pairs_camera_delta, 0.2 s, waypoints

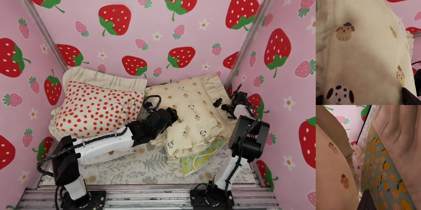R 282 5 915, -74 -17 64, 30 77 56, 0. L 51 59 774, 42 -28 86, 63 -59 -50, 95. Camera 876, 0 -63 -78

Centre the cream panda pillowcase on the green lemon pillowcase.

R: position x=-17 y=+10 z=-3 rotation rx=+2.2 ry=-3.7 rz=-0.4 | L: position x=+16 y=-15 z=-23 rotation rx=+5.6 ry=+6.6 rz=-4.2 grip=-1
